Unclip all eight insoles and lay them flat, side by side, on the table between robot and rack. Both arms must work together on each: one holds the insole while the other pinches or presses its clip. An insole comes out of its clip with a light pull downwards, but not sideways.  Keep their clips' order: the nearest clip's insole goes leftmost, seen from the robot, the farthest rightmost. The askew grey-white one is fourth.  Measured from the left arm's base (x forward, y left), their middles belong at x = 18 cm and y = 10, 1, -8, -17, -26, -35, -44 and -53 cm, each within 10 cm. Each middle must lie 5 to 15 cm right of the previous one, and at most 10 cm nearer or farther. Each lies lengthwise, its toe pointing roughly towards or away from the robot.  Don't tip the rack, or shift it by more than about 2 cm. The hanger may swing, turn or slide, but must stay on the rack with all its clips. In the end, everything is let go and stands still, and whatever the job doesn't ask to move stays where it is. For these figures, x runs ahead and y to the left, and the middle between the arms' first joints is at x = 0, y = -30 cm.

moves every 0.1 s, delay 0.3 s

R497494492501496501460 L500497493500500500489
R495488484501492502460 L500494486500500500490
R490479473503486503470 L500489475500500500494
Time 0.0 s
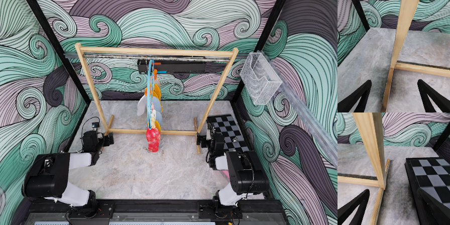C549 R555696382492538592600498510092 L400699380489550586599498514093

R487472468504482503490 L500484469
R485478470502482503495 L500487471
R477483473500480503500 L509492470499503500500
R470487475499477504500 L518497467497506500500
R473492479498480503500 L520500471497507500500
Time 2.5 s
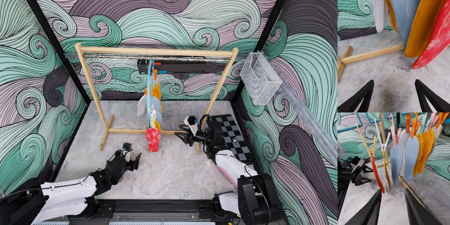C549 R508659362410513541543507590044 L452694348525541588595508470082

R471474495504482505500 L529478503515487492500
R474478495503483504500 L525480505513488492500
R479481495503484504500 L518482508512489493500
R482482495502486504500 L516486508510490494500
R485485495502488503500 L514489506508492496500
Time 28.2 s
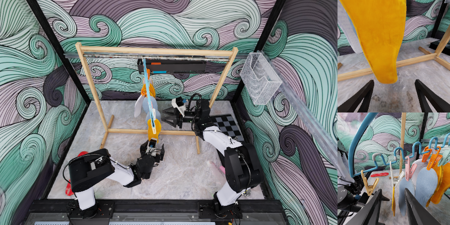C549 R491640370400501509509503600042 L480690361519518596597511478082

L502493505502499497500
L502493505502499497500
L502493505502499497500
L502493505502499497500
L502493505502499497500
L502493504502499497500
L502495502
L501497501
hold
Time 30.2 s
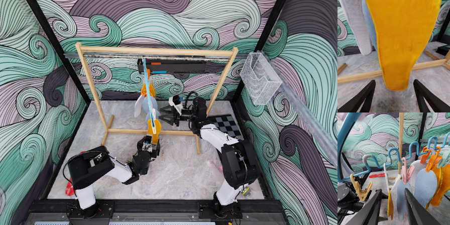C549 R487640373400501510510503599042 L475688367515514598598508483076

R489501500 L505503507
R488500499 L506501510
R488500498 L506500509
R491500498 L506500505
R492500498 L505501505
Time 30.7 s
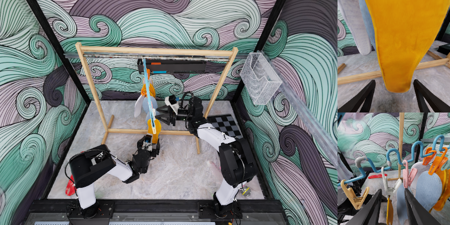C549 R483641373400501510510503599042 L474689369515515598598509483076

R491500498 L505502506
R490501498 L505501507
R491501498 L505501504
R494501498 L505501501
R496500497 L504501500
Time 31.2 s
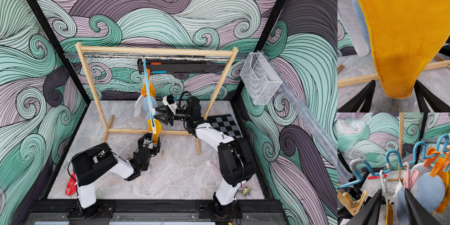C549 R481640373401501510510503599042 L475689372515515598598509483076

R496500497 L504500500
R496499497 L504500500
R496499497 L504500500
R496499497 L504500500
R496500496 L504500500
R496500496 L503500500
R496500497 L503501499
R497500497 L503501499
R497500497 L503501499
R497500497 L503501499
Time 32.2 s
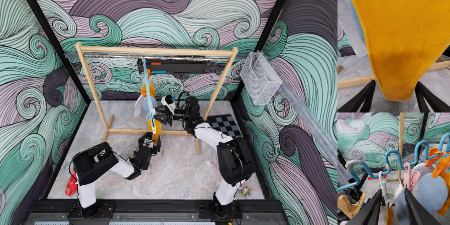C549 R480641374400501510510504599042 L475689373516515598598509483076

R497500497 L503501499
R497500497 L503501499
R498500498 L502500500
hold
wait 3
L500500500500499499495
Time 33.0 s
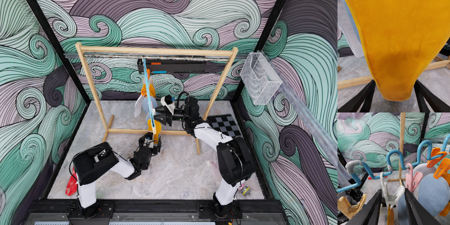C549 R479641373400501509509504600042 L476690373517515597598509481076

L500500500500499499495
L500500500500499500494
L500499500500500499494
L500499500500500499494
L501499500500500499494
L500499500500499499494
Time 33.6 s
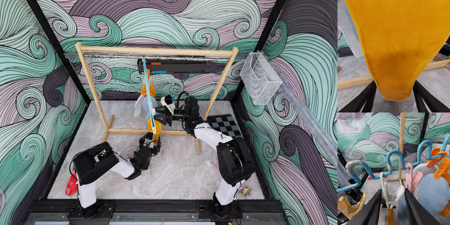C549 R479641373400501509509504600042 L476690373518515597598509481069

L500499500500499499494
L500499500500499499494
L501499500500500499494
L501499500500500499495
L500499500500500499495
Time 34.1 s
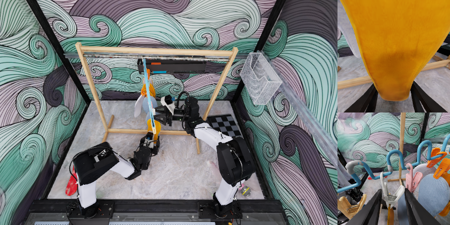C549 R479641373400501509509503600042 L476690373518515597598509481060

L500499500500499499507
hold
hold
hold
R500500500501500500495
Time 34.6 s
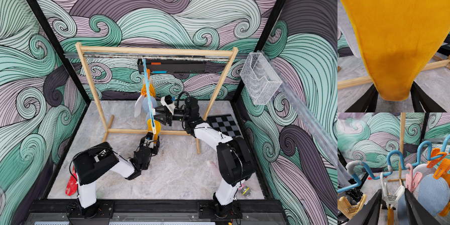C549 R479641373400501509509503600042 L476690373518515597598509481059

R500500500501500500495
R500501501500500500494
R500501501500500500494
R500501500500500500494
R500501499500500500494
R500501498500500499494
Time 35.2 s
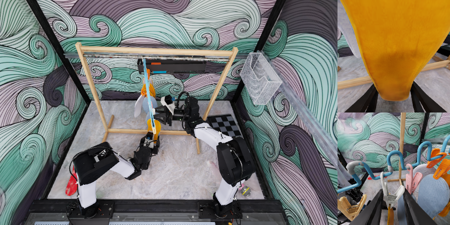C549 R479640373400501509509503600035 L476690373518515597598509481059

R500501497500500499494
R500501496500500499494
R500501495500500500494
R500501494500501500494
R500501494500501500494
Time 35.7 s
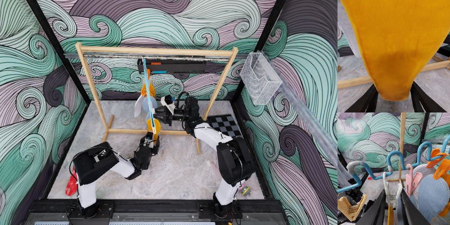C549 R479640373400501509509503600025 L476690373517515597598508482059

R501501495499501499495 L501503500
R501501495 L501507500
R501501495 L500513498499501500500
R501501495 L498517495
R502501495 L489511483495501500500
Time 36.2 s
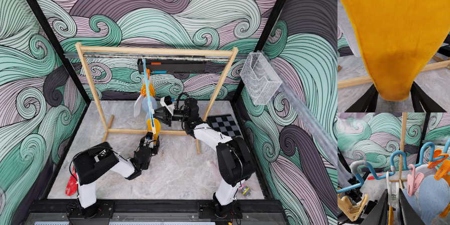C549 R478640372400500509509501600018 L476690373517515597598509482059

R502501495 L480506472491501500500
R502501496 L477501468490501501500
R501501497 L471495472487501500500
R501501497 L465500475482501502500
R501501497 L467509478481501504500
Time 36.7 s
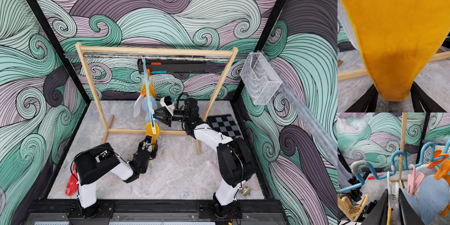C549 R478640372400500509509501600017 L473695368517522596598510481059

R501501497 L463515480478502505500
R501501497 L459523479474503507500
R501501497 L464525480477503508500
R501501498 L464522477476504507500
L463526475473505507500
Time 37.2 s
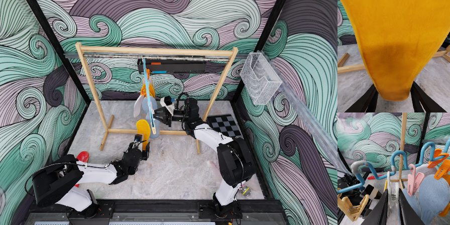C549 R478640372400501510510502600017 L462689361518535592598503480059

L467521479477504506500
L468516476477504504500
L470514474476504504500
L474510477479504503500
L472509475479503503500
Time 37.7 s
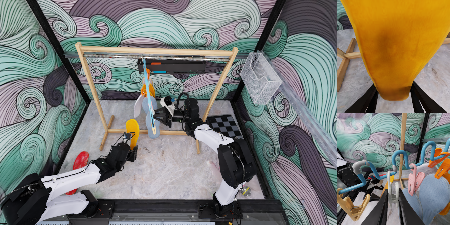C549 R479640371401501510510503599017 L447692356514558580598503480059

L470512470477504503500
L472511472480503502500
L472509469480503502500
L473510467479503502500
L474508470481503501500
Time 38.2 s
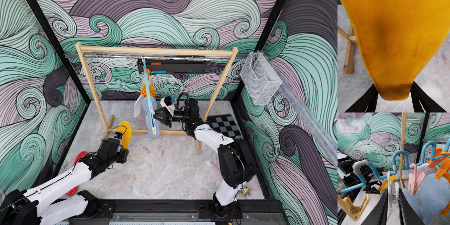C549 R479640371401501510510503599017 L434695350511576564599500483059

L473508468481502501500
L473508465480502501500
L475507467482502500500
L475507465481502500500
L474508463481502500500
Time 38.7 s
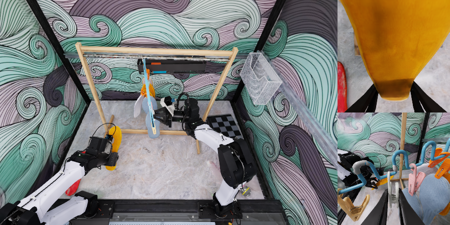C549 R479640371401501510510503599017 L420698341506589546599499488059

L476508465481502500500
L476509464481501500500
L475510464480501499500
L477509466482501499500
L479510468482502499500
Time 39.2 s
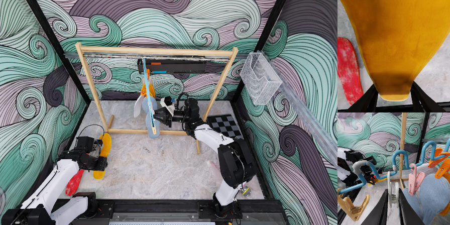C549 R479641371401501510510503599017 L407701331502597526600499495059

L482510470483503499500
L482510473485502499500
L489506479489502499500
L495508484492503500500
L499510487492503499500
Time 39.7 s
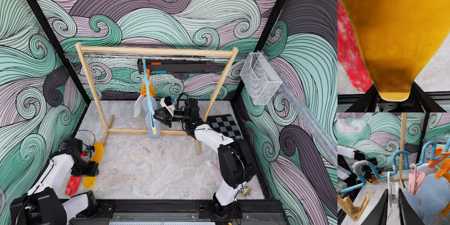C549 R479641371401501510510503599017 L397706321501600505600499501059

L500514487492501499500
L500515487493500499500
L501513487494500499500
L502512488495500499500
L503512489495500498500
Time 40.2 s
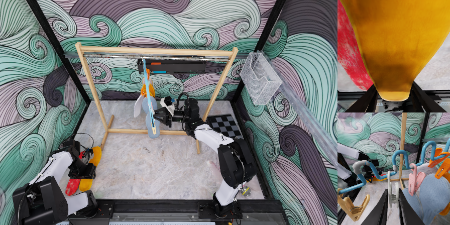C549 R479641371401501510510503599017 L393709318500600496600500500059

L504513488494500498500
L505513488494500498500
L505510488495500498500
L505506489496500498500
L505504489496499498500
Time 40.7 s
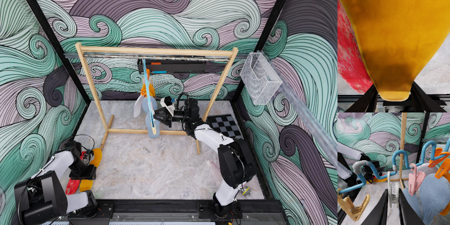C549 R479641371401501510510503599017 L392712318499600493600501500059

L506504488496499498500
L506504488496500498500
L506504488496500498500
L506504487496500497500
L506504487496500497500
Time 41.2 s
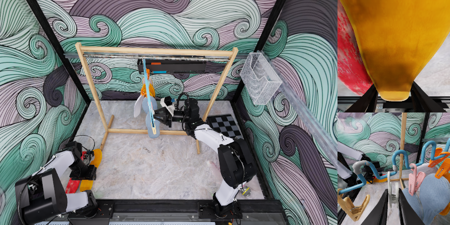C549 R479641371401501510510503599017 L392714318499600493600501501059

L507504487496500497500
L507503487496500497500
L507503487496500497500
L507503487496500497500
L507503487496500497500
L507503487496500497500
L506502489496500498500
L504501492497500499500
L503500496
L502500497
L501500497
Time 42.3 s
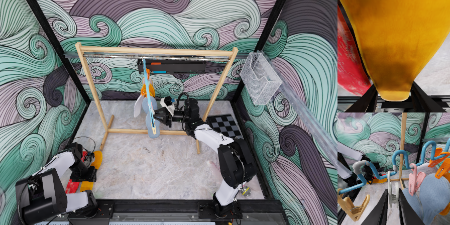C549 R479641371401501510510503599017 L393714316500600490600500501059

L501500497
L501500497
L502500497
L502500497
L501499498
L501499498
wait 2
R500500502500500500526 L504492500501500500533
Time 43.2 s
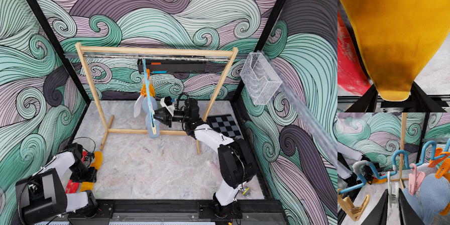C549 R479641371401501510510503599017 L393715315500599489600500501059

R500500504500500500526 L508485500503500500533
R500499505501500501515 L513474507510501500519
R499497506 L517465514516500500500
R499497505 L514471514514500499500
R501496505 L521478519514499498500
R502494504503500501500 L528486522513499498500
